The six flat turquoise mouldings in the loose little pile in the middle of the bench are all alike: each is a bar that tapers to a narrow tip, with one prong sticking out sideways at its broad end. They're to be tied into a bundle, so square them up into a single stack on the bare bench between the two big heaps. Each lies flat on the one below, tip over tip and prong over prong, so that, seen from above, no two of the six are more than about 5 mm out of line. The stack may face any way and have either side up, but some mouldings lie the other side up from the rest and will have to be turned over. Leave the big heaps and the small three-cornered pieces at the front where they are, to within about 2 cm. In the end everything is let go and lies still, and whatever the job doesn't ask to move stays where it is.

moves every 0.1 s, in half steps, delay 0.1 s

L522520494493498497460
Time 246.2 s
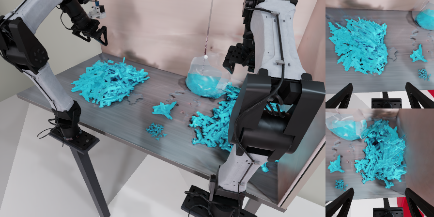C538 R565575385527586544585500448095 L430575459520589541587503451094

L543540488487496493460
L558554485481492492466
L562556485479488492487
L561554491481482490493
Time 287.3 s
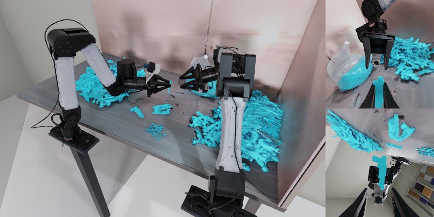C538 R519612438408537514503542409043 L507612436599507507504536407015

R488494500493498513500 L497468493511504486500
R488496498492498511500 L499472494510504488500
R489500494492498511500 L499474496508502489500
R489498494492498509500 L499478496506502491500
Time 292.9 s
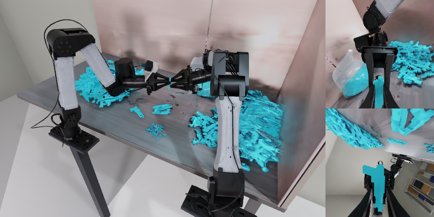C538 R508613438406533512504543410024 L507609435600502506505540409015

R500510502500500500490
R500508502500500500494
R500508502500500500494
R500506502500500500494
R500506502
R500506502
R500506502
R500504502 L500496500
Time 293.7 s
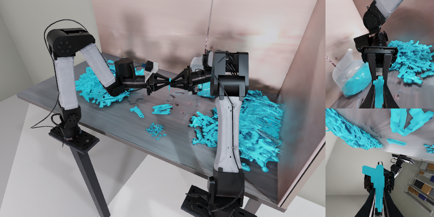C538 R508614438406533512504542410016 L507609436600503506505540409015

R500504502 L500494500
L500494498
L500494498
L500494500
L500494500
L500494500
L500494498
L500494498
L500494500
L500494500
L500494500
L500494498
L500494498
L500494498
L500494500
L500494500
L500496498
L500494498
L500496498
L500496500
L500496500500502498528
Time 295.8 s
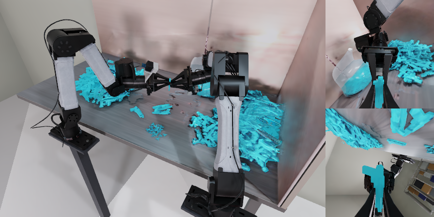C538 R508614438406533512504543410016 L507609436600503507505540408015

L500496500500502498528
L502502500498500502518
R502480498 L501520504492498509500
R502472500503502505490 L501526504492498511500
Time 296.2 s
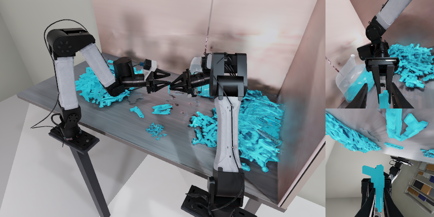C538 R508618438407535511505541409016 L507605435600497505506543410042

R502472500503502505490 L501526504492498511500
R502474500503502505504 L481524504492498509500
R502474500505500505500 L461520503495498507500
R494482499516494493500 L448510517487488514500
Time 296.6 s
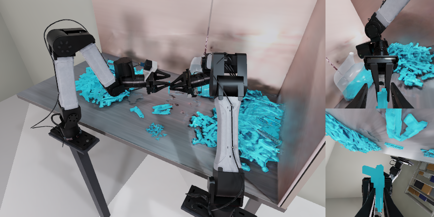C538 R508618438407535511505540409016 L506607435600499505505542409042

R486492499528488483490 L446506528479480524500
R482502499536482472490 L450502539472474531500
R478510500542478463504 L450520547464468538500
R477516502544476460500 L453540554459464545500
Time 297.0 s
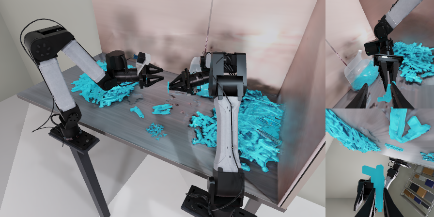C538 R505618438409541510513550414016 L497600439599506515512536408042

R481520503545476458500 L453548556456464549500
R485522503545474458490 L451544556456462549500
R487520506545472456490 L445542555456462549500
R486518508547470458504 L443542552456462549500
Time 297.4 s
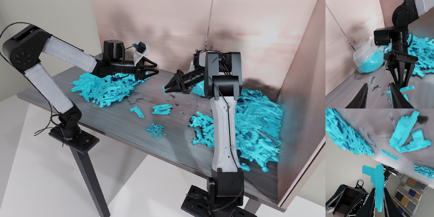C538 R502621438415552508530559425016 L492599447593523528522526406042

R487522506545470458500 L440542550458462549500
R489526504543470457500 L436540545458464549500
R491524506543468457490 L435536542460464549500
R490520508545466458490 L433534542460464549500
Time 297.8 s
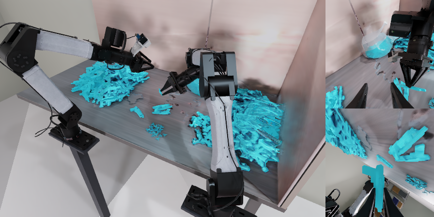C538 R498626437425566506552564444016 L485597457579547539536515408042

R491516513546466460504 L433538542460466549500
R491516515546466460500 L431546542460466551500
R493516517546464460500 L429544539460466551500
R491514517546464460490 L428538535460468551500
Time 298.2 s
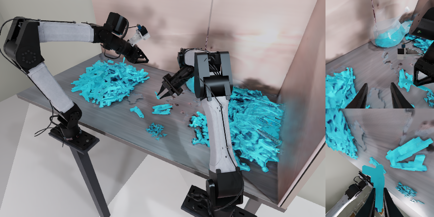C538 R495629436434575506568562461016 L479596464564564542547511413042

R493516517544462460490 L428532535460468551500
R493516517544462460504 L424532534461470554500
R493516517542462459500 L423532530459470553500
R493516517542462461500 L419534527459472555500
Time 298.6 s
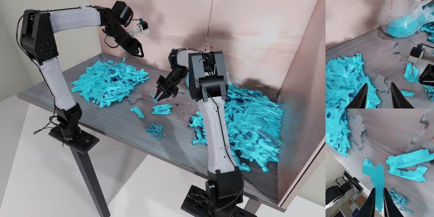C538 R491633436446584508582555485016 L472594473544580541558509419042

R495518515540462461490 L420532523459472553500
R501512516532472470490 L433534510467480543500
R501512516532472470504 L449536490474488532500
R499512518533470468500 L461536478479494523500
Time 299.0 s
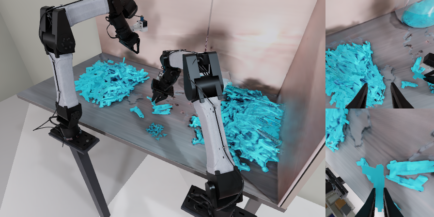C538 R488636436456589512590543506016 L465594480523591534566511425042

R493514517535464464500 L474528485485496515500
R486514518538460462490 L483524493490498510500
R489516516536462462490 L488522498492498509500
R497514518533466464504 L490520500493498507500
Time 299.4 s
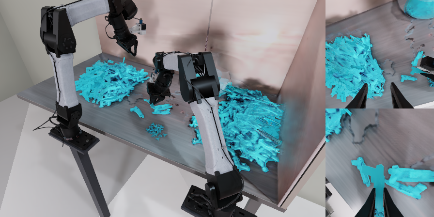C538 R486639436466593516592529526016 L462595477518594530566511426042

R500508520530472469500 L494514501495498505500
R502504523528474471500 L496506501
R500504522528476473490
R496504520528476473490 L502494500
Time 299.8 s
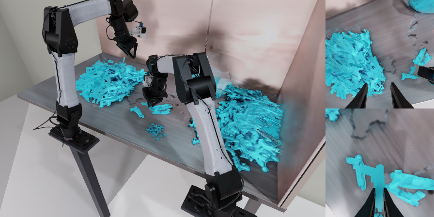C538 R484642436475594522589513543016 L461598477515595527566510426042

R499504518523480476504 L502496500
R501496518518486483500
R504490521516492489500
R506490520514496490490
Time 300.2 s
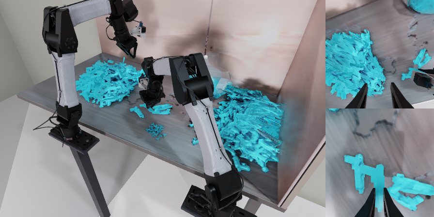C538 R483644435480595525586505551016 L461598477515595527567510426042

R505490517512498492490
R505492515509500494504
R504492511507500495500
R500492508507500497500
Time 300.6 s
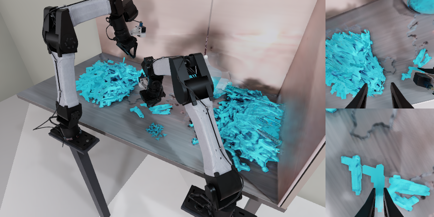C538 R483644437482594527586502551016 L461598477515595527567510426042

R499492506504500499490
R497494504
R498498500500500500504
hold
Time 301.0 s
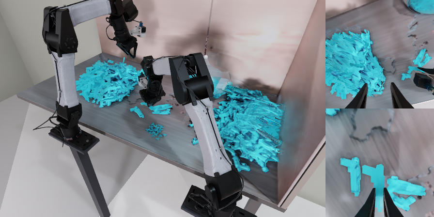C538 R483643438483594530586499551016 L461598477515595527567510426042

hold
R475502491500500502490
R456502483
R448504482502500502504
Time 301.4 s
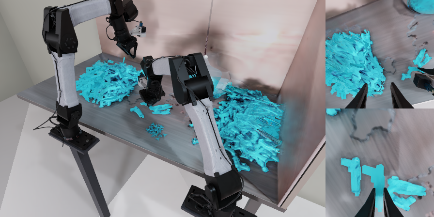C538 R481643437483594530585499553016 L461598478515595527567511426042

R450506484
R463506491
R474508495502506500490
R480510498502508500490
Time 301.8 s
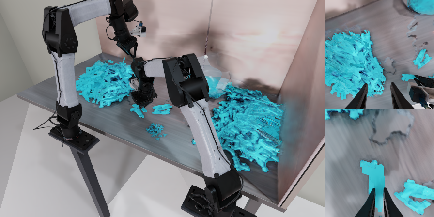C538 R474643434482594530584499555016 L461598478515595527567511426042

R484512499500506500504
R488518500500506502500
R494522501498506502500
R498528502498506500490
